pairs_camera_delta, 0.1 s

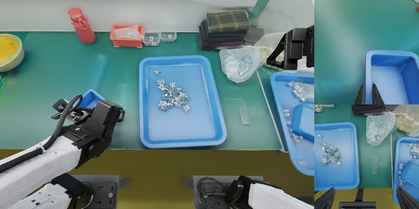R 283 -90 315, 1 -4 100, 100 1 -1, 92. L -253 44 540, -57 -27 78, 62 -76 19, 11. Camera 557, 0 -41 -91

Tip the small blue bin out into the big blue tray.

R: position x=+0 y=+0 z=+0 | L: position x=-11 y=+4 z=+2 rotation rx=-1.3 ry=-4.7 rz=+0.5 grip=-11
